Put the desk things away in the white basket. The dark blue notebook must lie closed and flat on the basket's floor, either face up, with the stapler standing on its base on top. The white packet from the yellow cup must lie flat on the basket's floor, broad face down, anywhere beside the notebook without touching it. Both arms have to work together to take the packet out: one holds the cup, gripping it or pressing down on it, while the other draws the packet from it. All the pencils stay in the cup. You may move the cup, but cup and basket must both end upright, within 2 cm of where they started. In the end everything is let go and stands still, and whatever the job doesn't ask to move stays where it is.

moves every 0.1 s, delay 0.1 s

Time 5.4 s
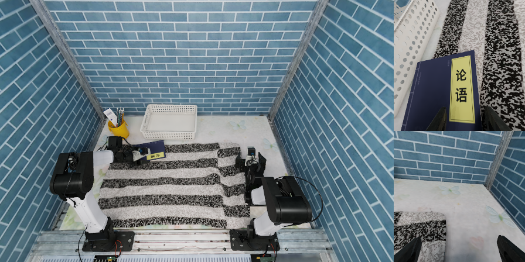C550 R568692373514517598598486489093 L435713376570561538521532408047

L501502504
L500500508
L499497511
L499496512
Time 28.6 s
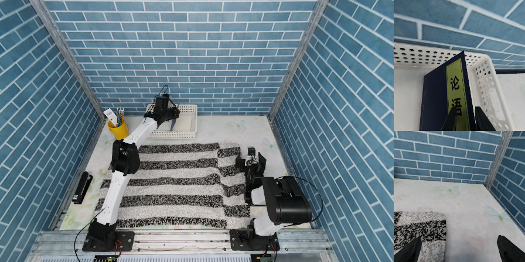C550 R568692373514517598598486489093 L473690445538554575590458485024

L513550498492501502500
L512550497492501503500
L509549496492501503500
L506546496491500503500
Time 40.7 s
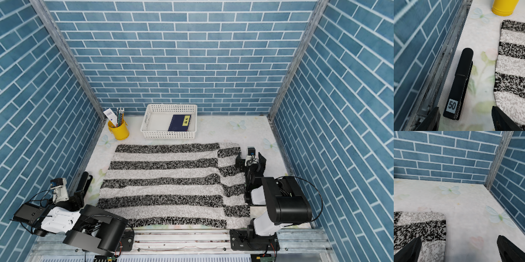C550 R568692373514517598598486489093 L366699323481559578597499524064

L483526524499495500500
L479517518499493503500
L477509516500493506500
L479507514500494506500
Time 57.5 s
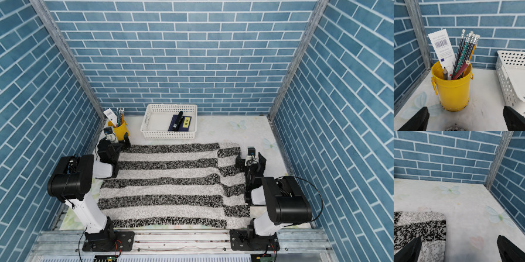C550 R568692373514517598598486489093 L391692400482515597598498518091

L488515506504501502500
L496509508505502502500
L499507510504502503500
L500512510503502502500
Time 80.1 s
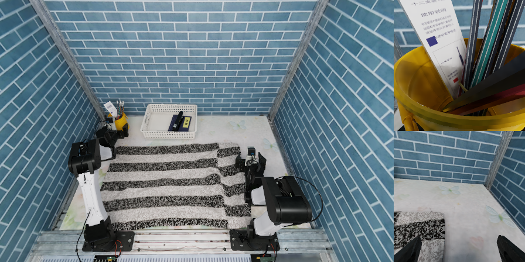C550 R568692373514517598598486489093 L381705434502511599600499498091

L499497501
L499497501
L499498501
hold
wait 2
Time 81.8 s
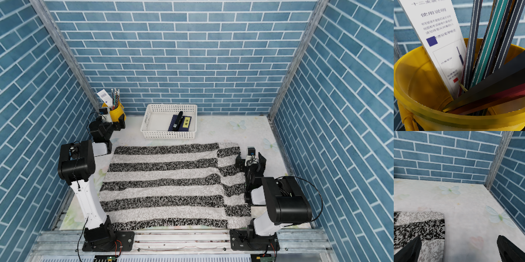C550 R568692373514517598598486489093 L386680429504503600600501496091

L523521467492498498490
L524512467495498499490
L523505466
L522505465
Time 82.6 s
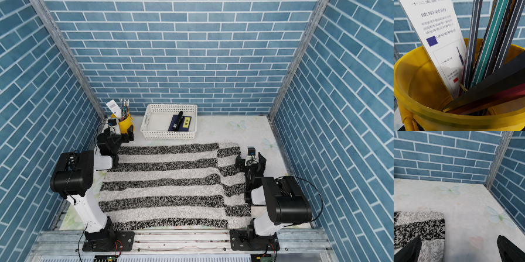C550 R568692373514517598598486489093 L404682407504509599600500496091

L525509466499497500490
L524510468498497500490
L526511470498496500490
L527511471498496500490
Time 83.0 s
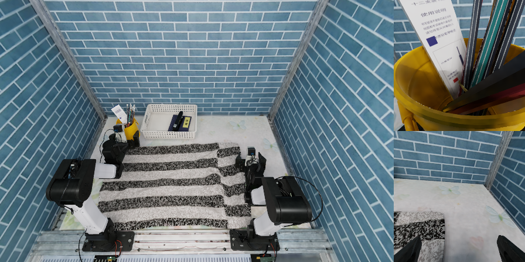C550 R568692373514517598598486489093 L414681397505508600600500495091

L526512472497496500490
L527514474497495500490
L528514477497494500490
L527516478496494500490
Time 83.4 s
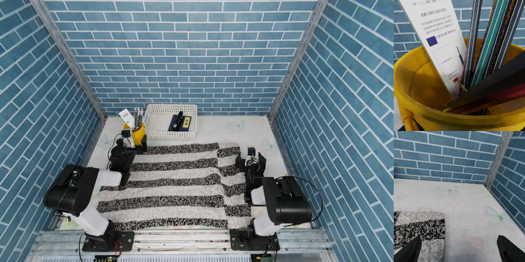C550 R568692373514517598598486489093 L427680390505507600600500495091

R497491499498499500500 L527517480496494501490
R493482499497497500500 L526516482496494501490
R491475499496496500500 L525517484496494501490
R486470500494494500500 L526518486496494502490
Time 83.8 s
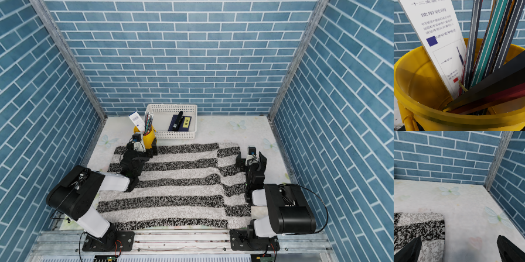C550 R568683373513514598598486489093 L442680384506506600600499494091

R482476499488493500500 L525519488496493502490
R480478497484492500500 L526519491495493502490
R484490496485493499500 L518519495495494503490
R484494494483493499494 L517520496495494503490
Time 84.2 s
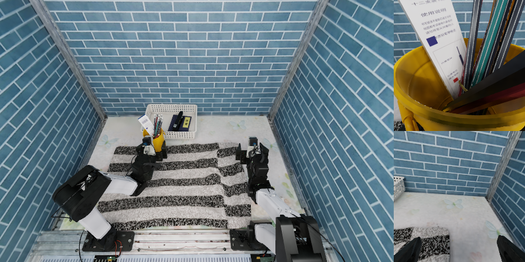C550 R564669374508516598599486494093 L452679381506504600600498494091

R481495493482493498494 L519525495494494504490
R478480494484492499500 L525527494493494505490
R482478494488493499500 L521526494493496505490
R481480492487493498500 L519526495493496506490
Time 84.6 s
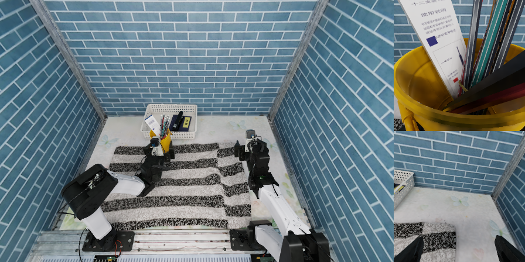C550 R559661374502526596599485502088 L462678379505503600600496496091

R477485490485491498500 L518529495493495506490
R472478490484490497500 L523531495493495507490
R479483491487492498500 L520532494492496507490
R475489490485491497493 L519531494492497508490
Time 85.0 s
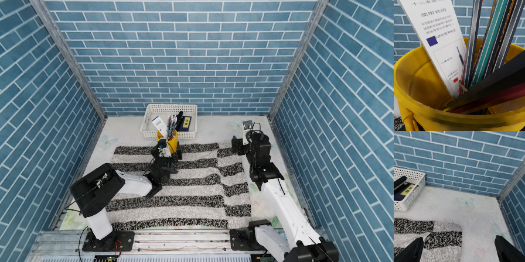C550 R552651373495534594598484511088 L470679378504503600600495497091

R471496489482490496493 L518531495493496508490
R463491489481488495500 L523532494493496508490
R461489488482488494500 L526535493493497509490
R460494485482488493500 L526536492493497509490
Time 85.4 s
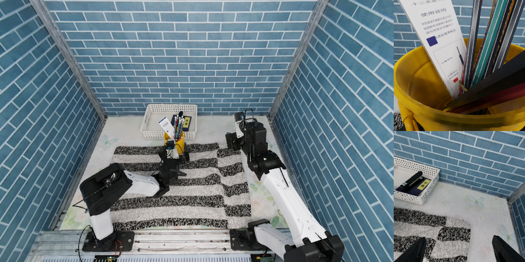C550 R540644372485547587595484525082 L479679376503503600600494497091

R464501484482489493500 L521535494493496509490
R465506485481490492493 L518537494493496509490
R465507486482491491493 L517538494493496509490
R464506487483491491500 L516539495493497510490
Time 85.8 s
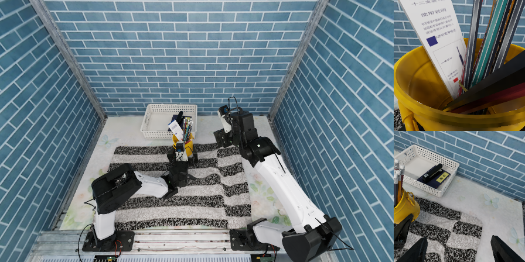C550 R526642370476560577590483541075 L488681375502503600600493498091

R464510489484491491500 L516540495493497510490
R465512491485492491500 L515540495494497510490
R463514493486493491500 L516540494494497510490
R474512493489495493500 L510538495494497511490
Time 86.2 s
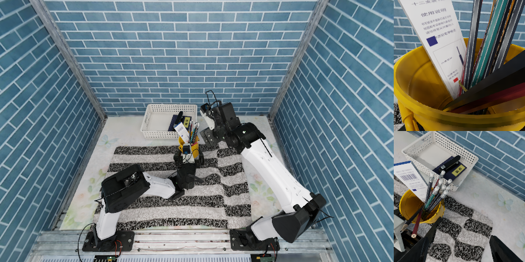C550 R511643369473571565582482554075 L495684374502504600600493498091

R477515497491497494495 L508536495494497511490
R481516500493499495495 L506535496494497510490
R478515503494499495500 L506535496494497510490
R479515504495499496500 L506536496494498511490
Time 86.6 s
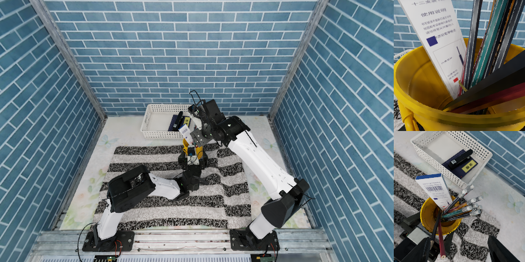C550 R503647369474576559579482559071 L499685373501504600600492499091

R483512503496499497500 L504536496494498511490
R491507501497500498500 L501535497494498511490
R492505500 L498534497494498511490
R492505500498500498500 L496533497494498511490
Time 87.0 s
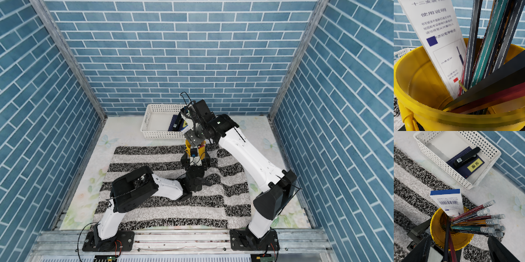C550 R499650371474578557578482560071 L501686372501504600600492499091

R491506501 L496532497495498511490
R491507501498500498500 L496532497495498511490
R492507501498500498500 L496532497495498511490
R492506501 L497528498495499510490
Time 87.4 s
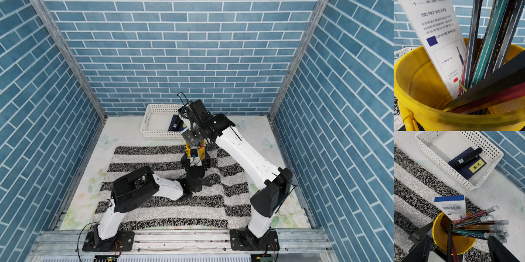C550 R496652372474579556577481561071 L501691372500507600600496500091

R493505501 L497518498496499508490
R495504500 L497508499498500504490
R497502500 L498503499
R497501500
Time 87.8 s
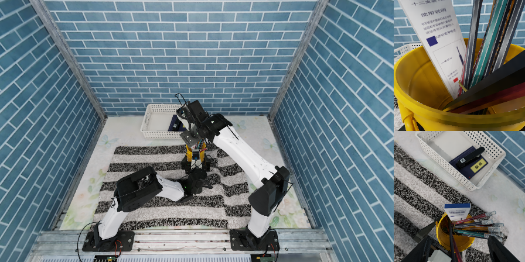C550 R495653372475579555576481562071 L500694372499509600600501500091

R497501499
R498501499
R498502499
hold
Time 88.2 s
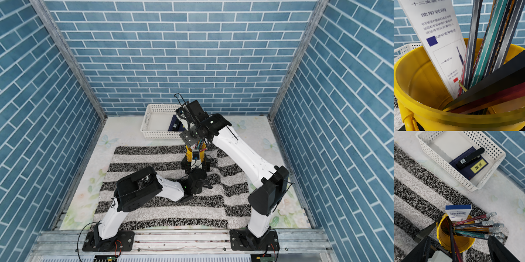C550 R494653372475579556577481561071 L500695372499509600600502500091

hold
R501501499
hold
hold
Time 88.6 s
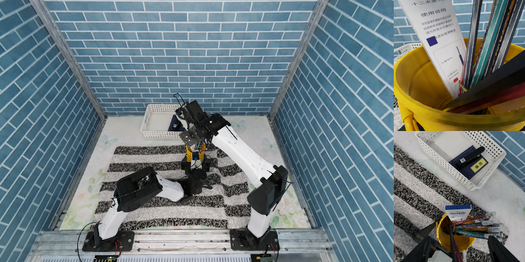C550 R494653372475580555577481561071 L500695371499510600600502500091

hold
hold
hold
L500498501
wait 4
R497507506499499500500
R494513513499498500500
R492518518499497501500
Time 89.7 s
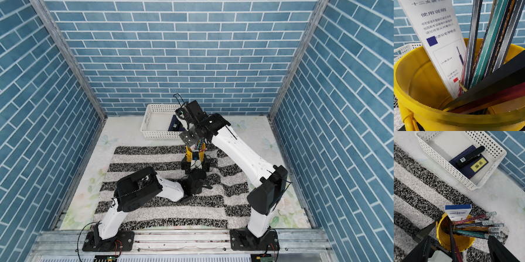C550 R494655373476581554577481561071 L500695371499509600600502500091

R491519521499497502500
R492516520501497502500
R492516518501498502500
R491517515
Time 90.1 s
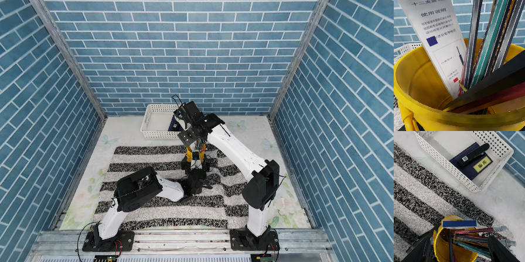C550 R491660378475581553576482563071 L500695371500509600600502500091

R491519514
R494516510
R497511507
R500506504
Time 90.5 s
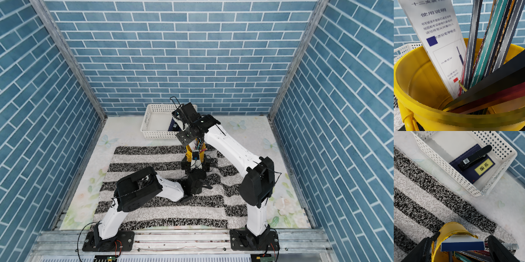C550 R489664380475581553576482563071 L500695371500509600600502500091

R501504503
R501505502500499501460
R501505502500499500460
R501503501500499500480
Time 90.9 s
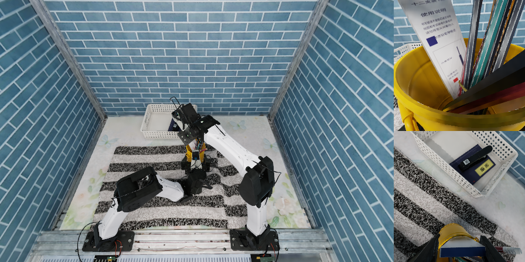C550 R489665382474580554576482563041 L500695371499510600600502500091

R500502499499499500491 L502498500
R500501499500499500491 L502498500
R500501499500499500491 L501497500
R498494499 L502497500
R496486499 L502497500
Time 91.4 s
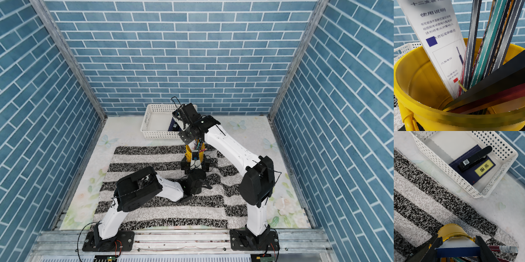C550 R489665382474580554576482563041 L499696372499510599600502501091

R495479500 L502496500
R494474502 L502497500
R496482501 L502498500
R497489500
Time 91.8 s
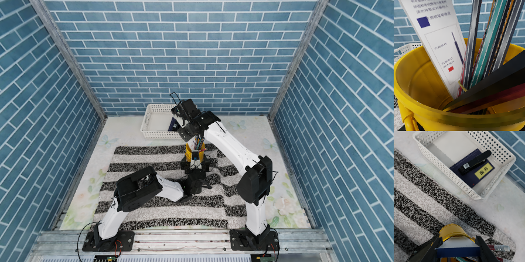C550 R488660382473580553575483564041 L500695372499509600600502501091

R498495500
R498496500
R498496500
R497496500
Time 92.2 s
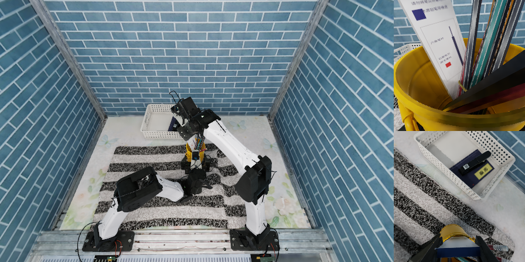C550 R488659382473581553575483564041 L500694372500509600600501500091

R498496500
R498497500
R499498500
hold
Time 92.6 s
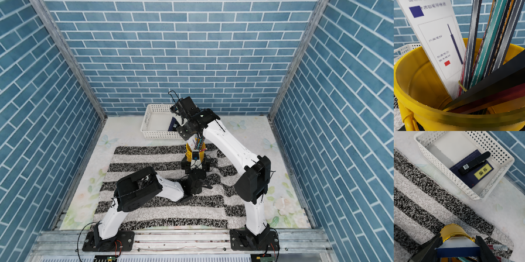C550 R487659382474581553575482564041 L500695372500509600600501500091

hold
hold
hold
hold
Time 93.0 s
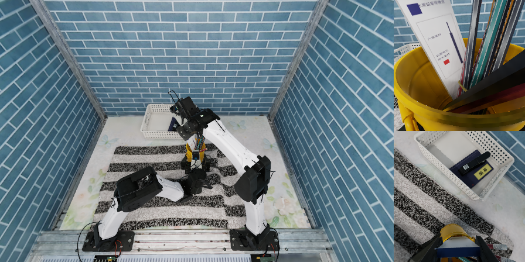C550 R487659382474581553575483564041 L500695372500509600600502500091

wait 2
R499489498503500503490
R499479495507499506490
R501464489512497510490
R503448483516496514490
R506435478519496516490
R507429476520496516490
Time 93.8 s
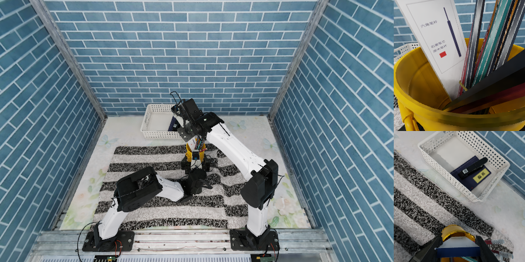C550 R489648377465570562576482563041 L500695372500510600600502500091

R510434474518495515490
R511442473516495513490
R500449493511496508490
R486452513507497504490
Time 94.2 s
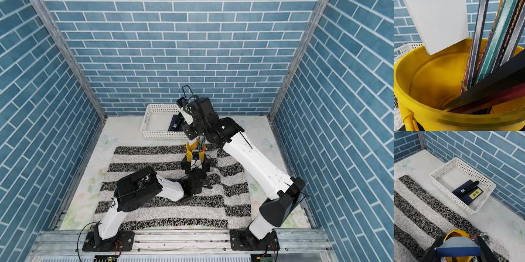C550 R491631371456556570577483562041 L500695372500510600600502500091

R479461523504498501490
R482481521500498498490
R493504507496498494490
R500508499496498494490
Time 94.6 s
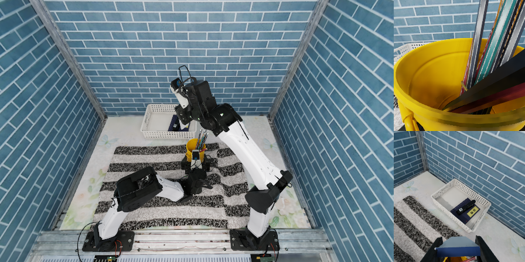C550 R484619380453550573577483561041 L500695372500510600600502500091

R504507494497498495490
R504503495498498497490
R503502496
R502501497
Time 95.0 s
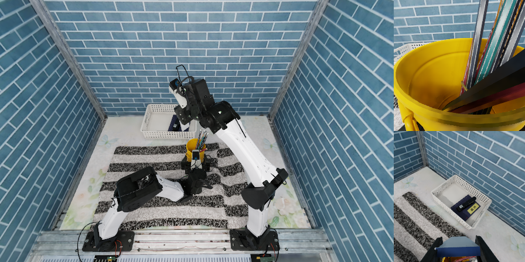C550 R484620379454553571577483562041 L500695372500510600600502500091

R502501498
hold
hold
R501498500
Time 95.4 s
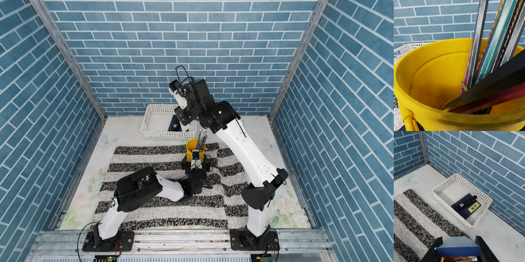C550 R484620378453554570575482563041 L500695372500510600600502500091

R502498501
R501498501
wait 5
L487500493
L476500486
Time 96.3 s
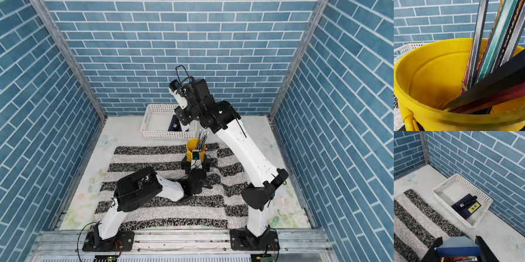C550 R484620378453554570575482564041 L500695371500509600600501500091

L464500480
L460500479
L470501484
L469501490
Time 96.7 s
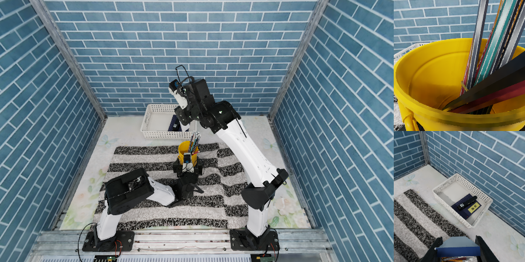C550 R484620378453554570575482564041 L487693365499509600600501500091

L465501494
L466503495
L464500502
L464500507
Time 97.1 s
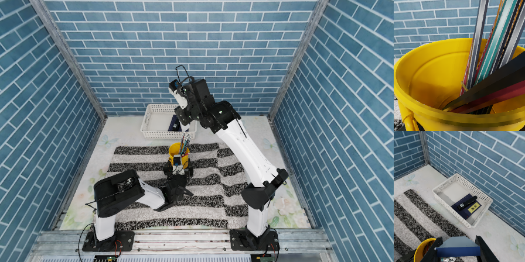C550 R484620378453554570575482564041 L478691364498509600600501502091

L465501508
L464500510499503501490
L466500511499504501490
L467501512499505502490
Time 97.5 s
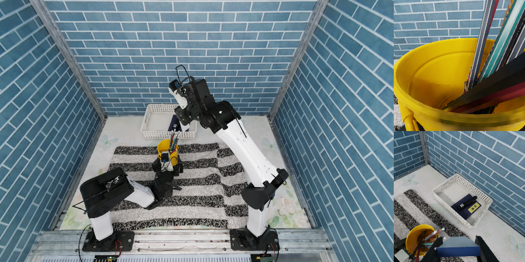C550 R484620378453553570575482564041 L464689367496508600600500504091

L468501513499505502490
L468501514498506502490
L470501513498506502490
L470501514498507501490
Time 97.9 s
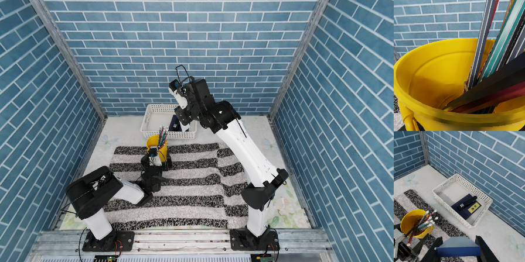C550 R484620378453553570575482564041 L450686373494507600600499506091

L471504514498507502490
L472506513497508502490
R500500500500500502490 L472506514497508502490
R499500501499501504490 L473504515497508502490
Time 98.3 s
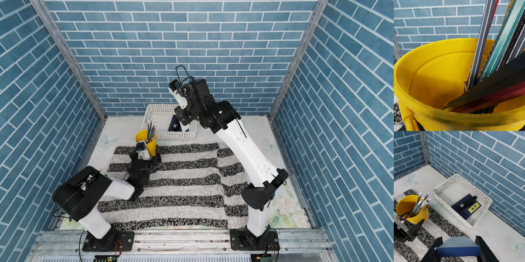C550 R484620378453553570575482564041 L436684379494507600600499506091

R499501501498501505490 L475506515496508502490
R500499500498501507490 L476508516496508502490
R500498500497501508490 L477507519496509502490
R501496499498501508490 L478504521497509501490
